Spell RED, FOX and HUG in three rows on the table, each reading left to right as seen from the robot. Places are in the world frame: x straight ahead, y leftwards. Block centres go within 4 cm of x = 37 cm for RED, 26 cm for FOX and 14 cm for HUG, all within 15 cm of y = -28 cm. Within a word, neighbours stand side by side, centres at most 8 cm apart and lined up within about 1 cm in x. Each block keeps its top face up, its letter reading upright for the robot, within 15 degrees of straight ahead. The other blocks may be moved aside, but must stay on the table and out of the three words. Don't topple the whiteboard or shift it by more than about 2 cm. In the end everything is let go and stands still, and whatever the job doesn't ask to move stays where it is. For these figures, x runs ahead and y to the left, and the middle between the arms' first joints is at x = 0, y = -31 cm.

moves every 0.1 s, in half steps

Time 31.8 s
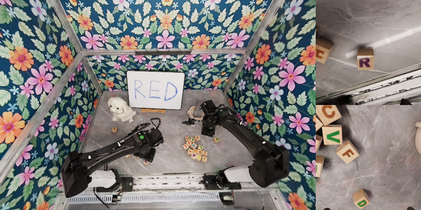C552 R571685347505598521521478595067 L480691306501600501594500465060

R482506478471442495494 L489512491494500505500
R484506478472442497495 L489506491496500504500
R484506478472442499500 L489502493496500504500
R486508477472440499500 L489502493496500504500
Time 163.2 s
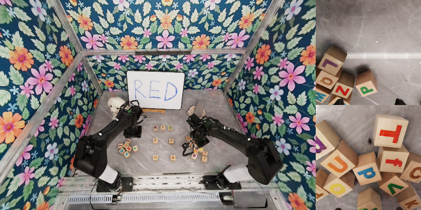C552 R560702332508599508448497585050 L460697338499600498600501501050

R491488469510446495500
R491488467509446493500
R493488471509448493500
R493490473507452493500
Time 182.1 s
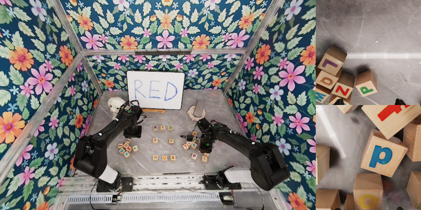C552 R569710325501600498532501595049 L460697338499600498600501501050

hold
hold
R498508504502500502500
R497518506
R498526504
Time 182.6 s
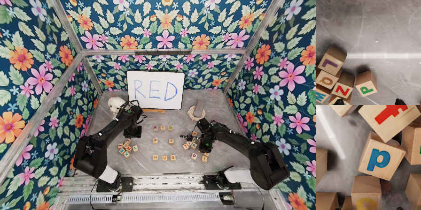C552 R569711326501600499532501595049 L460697338499600498600501501050

R500528502
R500524502
R498522502
R500520500
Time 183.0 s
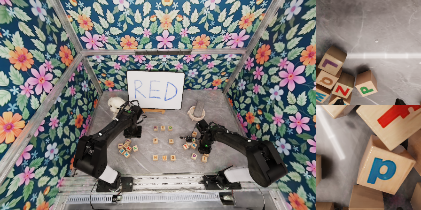C552 R569715326501600499532501595049 L460697338499600498600501501050

R502520498
R502512498500500500460
R500506500500498500460
R500502500500498500469
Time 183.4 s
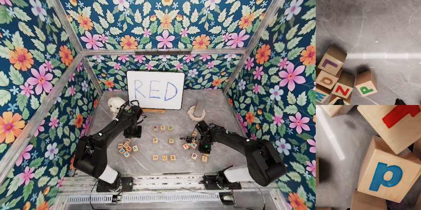C552 R569717325501600499532501595028 L460697338499600498600501501050

R500502500500500500473
R500502500500500500473
R500502500500500500473
R500478500
R500454500
R500424500
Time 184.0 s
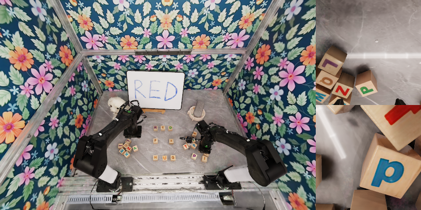C552 R570715325501600498532502595028 L460697338499600498600501501050

R498400504
R476410504502514502490
R456430498498528500490
R433460497494542499490
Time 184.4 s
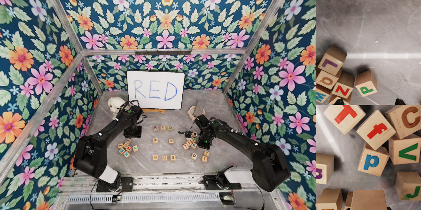C552 R564703328500600501536499593028 L460697338499600498600501501050

R424476502492552499490
R444486504494548499490
R443488510498550498490
R435486513500554500490
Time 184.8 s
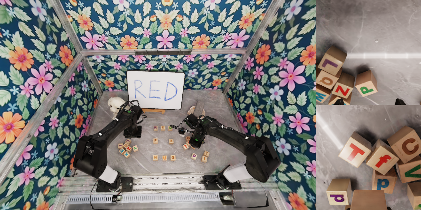C552 R554702329501600498552501586028 L460697338499600498600501501050

R441488514500544500490
R435488517502548502490
R432488519502552502490
R439488516502544502490
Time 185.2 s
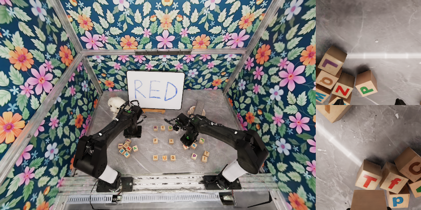C552 R542702331501600498570500572028 L460697338499600498600501501050

R436490519502546500490
R434490519502550500490
R442490518502542500490
R435490517502546502490
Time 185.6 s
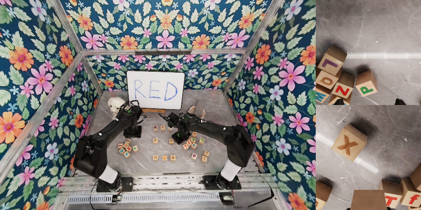C552 R531702333501600498582500557028 L460697338499600498600501501050

R433490517500550500490
R444490518500542500490
R437494516500544500490
R437496514500550498490
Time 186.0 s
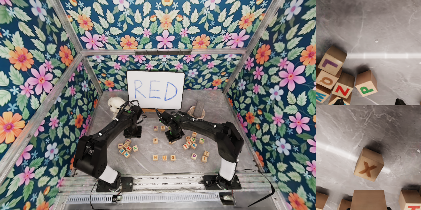C552 R521702336501600498592500539028 L460697338499600498600501501050

R445496514500542500490
R445504514500542500490
R451510513500544498490
R447518515500542500490
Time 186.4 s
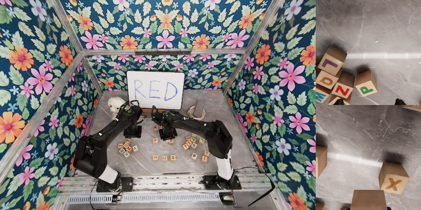C552 R511704338501600498598500521028 L460697338499600498600501501050

R453526513502540502490
R473530509502532502490
R481530512502528502490
R487518511504518504490
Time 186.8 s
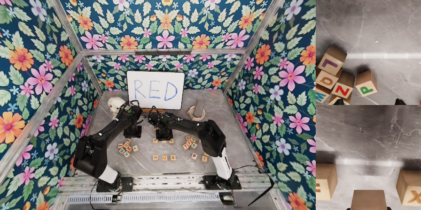C552 R507709338501600498600499507028 L460697338499600498600501501050

R493520509502512502490
R496522504502506500490
R500520504
R502524502
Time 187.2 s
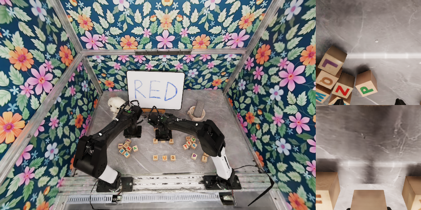C552 R506711339500600499600501503028 L460697338499600498600501501050

R502522502
R502520502
R506520503
R509520505500504498490
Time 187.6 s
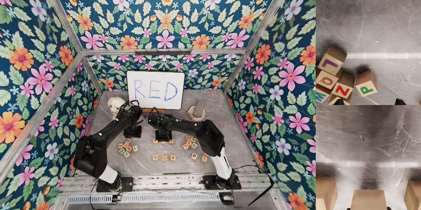C552 R506714339500600499600500503028 L460697338499600498600501501050

R511518507
R509514507
R507510507
R507508505
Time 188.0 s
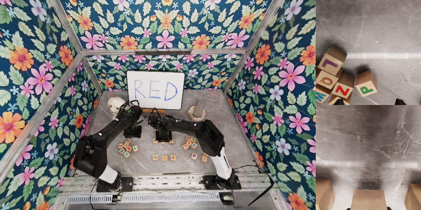C552 R506715339500600499600500503028 L460697338499600498600501501050

R507506505
R507506505
R509506505
R506506503
R506504503
R504502504
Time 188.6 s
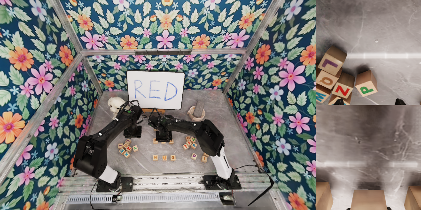C552 R507716339500600498600500502028 L460697338499600498600501501050

R502500502
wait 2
R502500502500500498519
R502500502500500498519
R500500500500500498517
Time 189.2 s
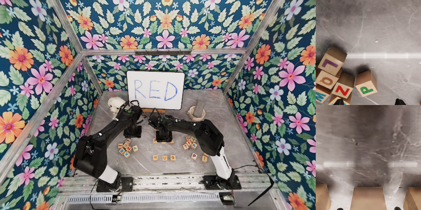C552 R507716339501600498600499502045 L460697338499600498600501501050

hold
R500496500
R498496500
R498462502
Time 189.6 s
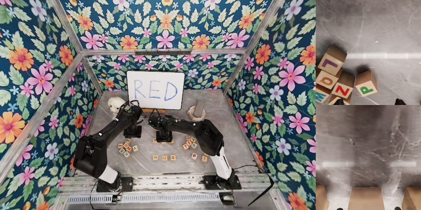C552 R507716339502600498600498501046 L460697338499600498600501501050

R496432502
R514400499
R535382490
R568396479
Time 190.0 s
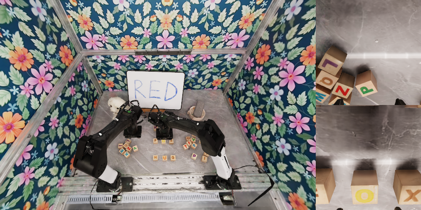C552 R508708340503600497600497501046 L460697338499600498600501501050

R582408480
R590430477
R566460479
R564478479
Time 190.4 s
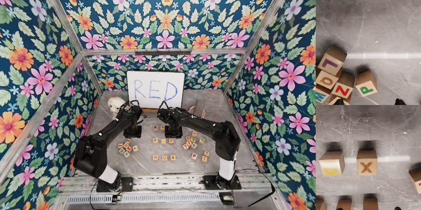C552 R521697337503600497600497498046 L460697338499600498600501501050

R568486479502494504500
R558486480502494504500
R551478491505496508500
R544478494507494509500
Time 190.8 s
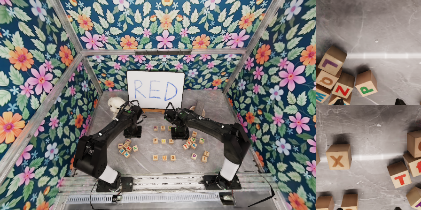C552 R531697335504600496600496498046 L460697338499600498600501501050

R551488487505494508500
R549488487505494508500
R537488490507494509500
R529490493507494509500
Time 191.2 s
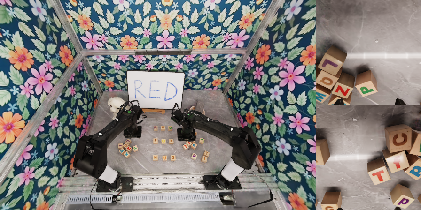C552 R540697332504600496600496498046 L460697338499600498600501501050

R516490494505494508500
R514492497505494508500
R512492497505494508500
R514492495505494508500
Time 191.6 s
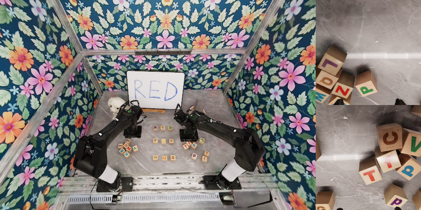C552 R542697332504600496600496498046 L460697338499600498600501501050

R512492495505496508500
R512492495505496508500
R510494495505496508500
R507496493505494508500
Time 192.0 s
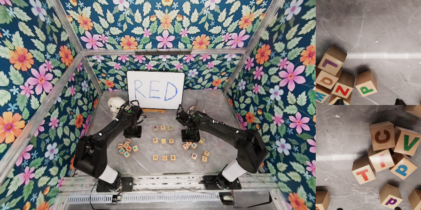C552 R545697331504600496600496498046 L460697338499600498600501501050

R503500492505492508500
R499498494505492508500
R498494496505494508500
R496490498505496508500
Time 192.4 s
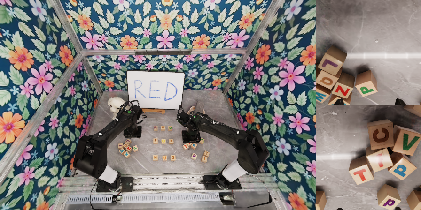C552 R546698330504600496600496500046 L460697338499600498600501501050

R496490498505496508500
R496490498505496508500
R496490498505496508500
R496492498505496506500
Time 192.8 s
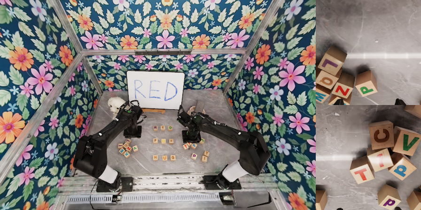C552 R546697331502600498600498501046 L460697338499600498600501501050

R498496496
R498500496
hold
hold
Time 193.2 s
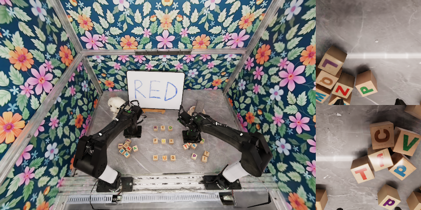C552 R546697330501600499600499501046 L460697338499600498600501501050

hold
hold
hold
hold
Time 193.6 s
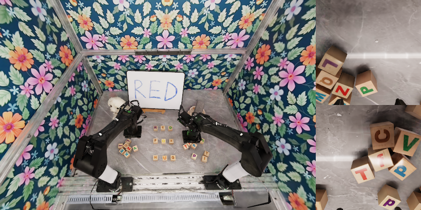C552 R546697331501600499600499501046 L460697338499600498600501501050

hold
hold
hold
hold
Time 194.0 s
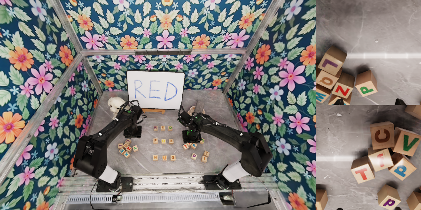C552 R546697331501600499600499501046 L460697338499600498600501501050

hold
hold
hold
hold
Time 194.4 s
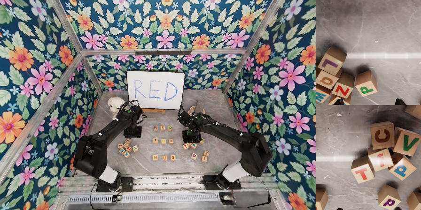C552 R546697331501600499600499501046 L460697338499600498600501501050

done
